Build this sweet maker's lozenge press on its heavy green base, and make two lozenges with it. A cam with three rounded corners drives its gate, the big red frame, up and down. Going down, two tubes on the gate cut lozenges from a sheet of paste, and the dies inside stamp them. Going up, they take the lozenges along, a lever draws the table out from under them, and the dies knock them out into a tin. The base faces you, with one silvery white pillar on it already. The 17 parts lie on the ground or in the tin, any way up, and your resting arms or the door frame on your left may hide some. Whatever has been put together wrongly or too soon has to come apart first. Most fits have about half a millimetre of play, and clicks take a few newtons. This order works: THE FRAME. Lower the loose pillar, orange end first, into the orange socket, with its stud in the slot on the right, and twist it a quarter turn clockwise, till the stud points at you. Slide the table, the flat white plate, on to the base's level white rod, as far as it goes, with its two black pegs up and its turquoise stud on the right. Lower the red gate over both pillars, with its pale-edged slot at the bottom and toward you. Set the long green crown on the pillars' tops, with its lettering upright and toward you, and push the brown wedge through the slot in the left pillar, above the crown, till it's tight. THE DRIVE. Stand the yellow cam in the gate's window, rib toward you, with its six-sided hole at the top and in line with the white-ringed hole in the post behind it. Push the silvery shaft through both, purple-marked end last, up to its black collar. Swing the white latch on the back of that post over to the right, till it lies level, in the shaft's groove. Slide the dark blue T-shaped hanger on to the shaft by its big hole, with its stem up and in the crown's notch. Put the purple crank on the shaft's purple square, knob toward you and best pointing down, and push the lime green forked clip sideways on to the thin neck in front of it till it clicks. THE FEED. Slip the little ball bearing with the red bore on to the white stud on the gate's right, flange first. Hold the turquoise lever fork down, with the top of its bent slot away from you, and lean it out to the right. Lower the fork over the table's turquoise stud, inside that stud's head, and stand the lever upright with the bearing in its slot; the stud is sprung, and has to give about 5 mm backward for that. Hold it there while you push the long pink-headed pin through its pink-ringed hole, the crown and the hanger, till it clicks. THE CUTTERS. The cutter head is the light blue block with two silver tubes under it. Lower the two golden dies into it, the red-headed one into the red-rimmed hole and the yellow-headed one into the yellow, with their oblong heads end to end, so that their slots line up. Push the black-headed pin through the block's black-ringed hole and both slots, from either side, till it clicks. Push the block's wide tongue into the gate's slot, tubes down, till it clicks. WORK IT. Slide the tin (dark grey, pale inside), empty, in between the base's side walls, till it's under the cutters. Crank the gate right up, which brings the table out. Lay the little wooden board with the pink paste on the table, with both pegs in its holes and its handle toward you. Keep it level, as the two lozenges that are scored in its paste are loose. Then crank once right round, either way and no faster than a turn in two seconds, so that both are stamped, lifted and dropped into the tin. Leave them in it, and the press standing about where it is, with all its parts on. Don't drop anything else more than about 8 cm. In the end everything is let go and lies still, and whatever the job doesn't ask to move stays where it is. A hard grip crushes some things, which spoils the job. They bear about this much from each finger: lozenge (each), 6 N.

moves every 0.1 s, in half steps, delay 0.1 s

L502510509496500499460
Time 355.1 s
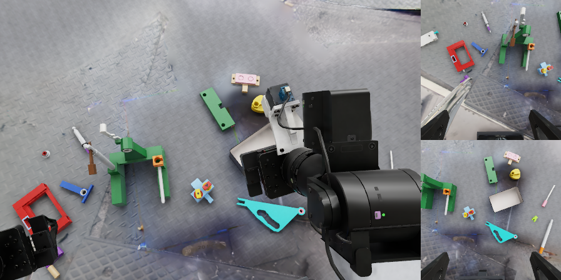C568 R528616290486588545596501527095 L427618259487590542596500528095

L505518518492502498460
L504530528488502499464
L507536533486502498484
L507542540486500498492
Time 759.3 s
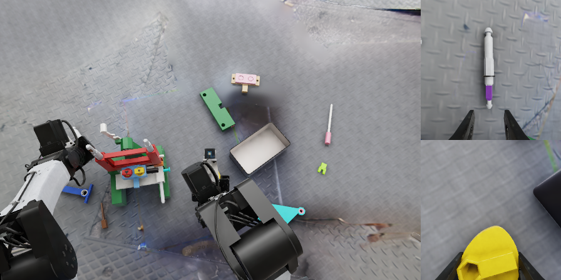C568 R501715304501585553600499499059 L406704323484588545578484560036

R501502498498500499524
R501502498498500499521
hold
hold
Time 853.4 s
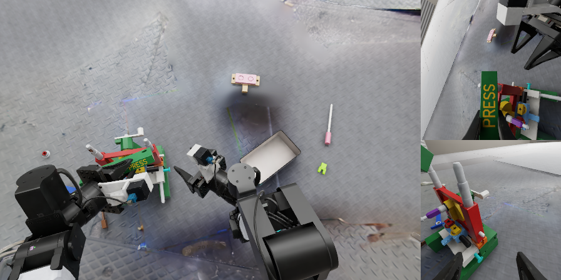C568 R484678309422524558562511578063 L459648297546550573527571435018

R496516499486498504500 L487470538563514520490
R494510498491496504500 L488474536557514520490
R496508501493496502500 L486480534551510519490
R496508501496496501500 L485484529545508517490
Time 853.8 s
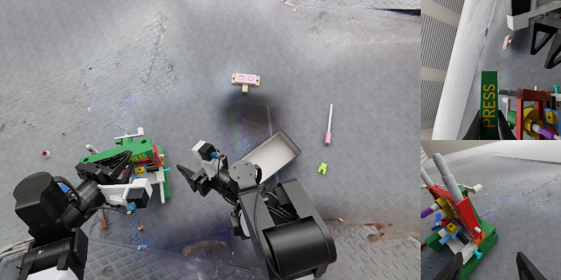C568 R484680310423526558563518576063 L459643301550534580518586453018

R496508501 L485488525541508516490
R498508499 L485490523539506515490
R500506500 L486492521540506513490
L486494519538506513490
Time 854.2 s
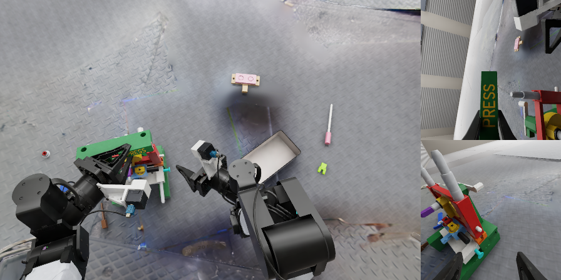C568 R484681310422526556562519576063 L459641303553523582511594467018

L484494518538504513490
L482490518539504515490
L482488518545506517490
L482486518551506519490
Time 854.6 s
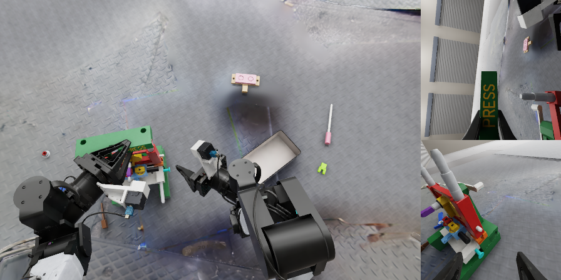C568 R484681310421526556561520577063 L459640305557513581506598480018

L484504514542504514490
L485514508532500511490
L487520502523496509490
L485516500515494506490
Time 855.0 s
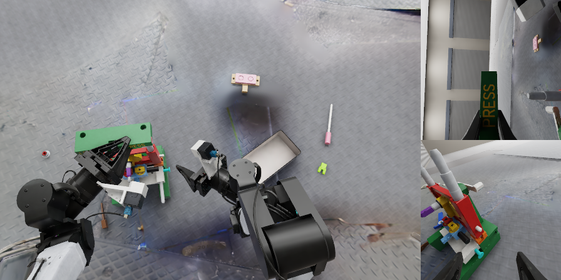C568 R484681310422526556561520576063 L459640307561504579502600494018

L485518502511492505490
L482524503509490505490
L482532503507490504490
L482538503506490502490
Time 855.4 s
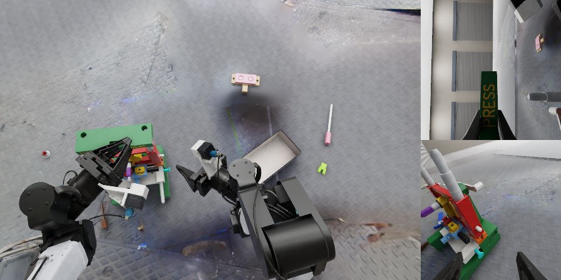C568 R484681310422526556561520576063 L459641307562502578500600498018

L482536505506490502490
L482530503505490504490
L482522503505490504490
L483516501505490504490
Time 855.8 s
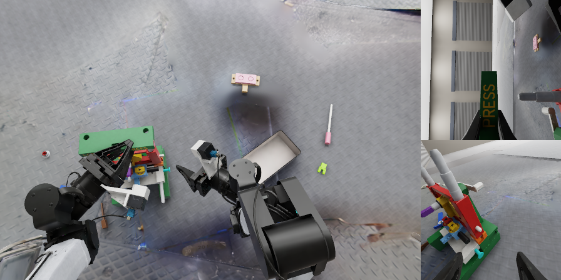C568 R484681310422526556561520576063 L459644307562502578500600497018

L482516503506490502490
L482516503506490502490
L482516503506490502490
L484514504504490501490
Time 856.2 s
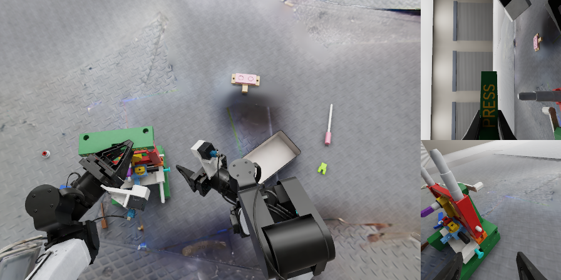C568 R484681310422526556561520576063 L459645307562501579500600498018

L487504502504492501490
L491496504506494502490
L495496503
hold
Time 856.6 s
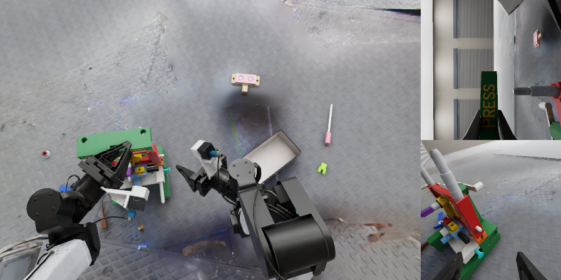C568 R484681310422526556561520576063 L457646307559500581499600500018

hold
hold
L502504499
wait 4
L500502500
L500504500
L498506499
L498506499
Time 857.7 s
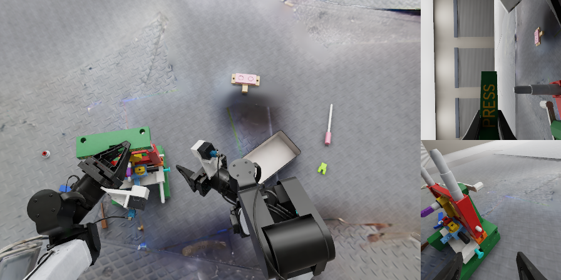C568 R484681310422526556561520576063 L457646307559500581499600501018

L499506498
L499504498
L497504497
L496502499
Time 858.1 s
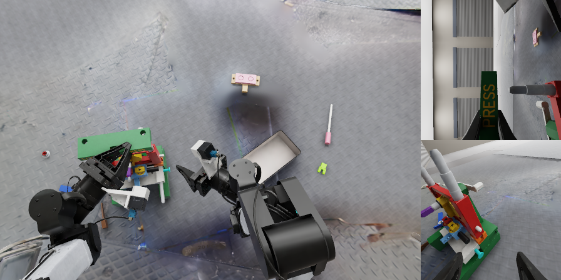C568 R484681310422526556561520576063 L457648307559501581500600499018

L496498499
L496496499
L497494497
L497494497
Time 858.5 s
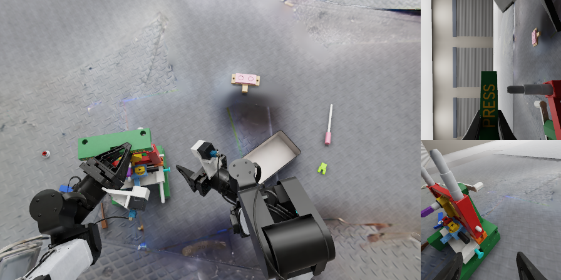C568 R484681310422526556561520576063 L457649307558501581500600499018

L497494497
L498494499
L500494500
L501496498
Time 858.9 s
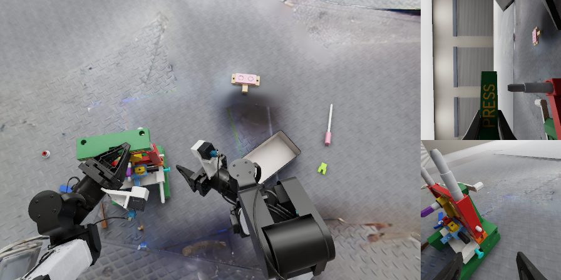C568 R484681310422526556561520576063 L456648307558500581500600500018

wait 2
L502500499
L502502499
L502504499
L502506499
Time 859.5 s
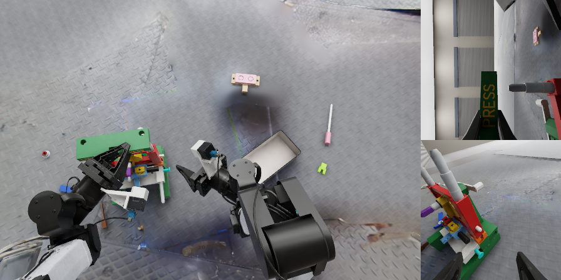C568 R484681310422526556561520576063 L456648307558500581499600501018

L502506499
L502506501
L502508501
L502508501
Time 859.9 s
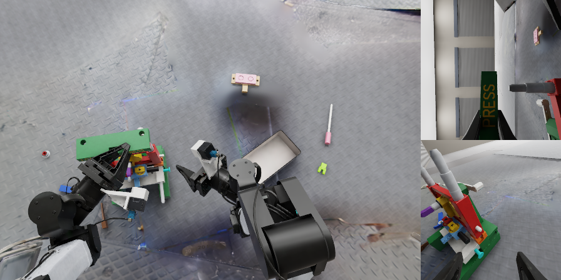C568 R484681310422526556561520576063 L456648307558499581499600501018

L502508501
L502506501
L502504501
hold
L502504501
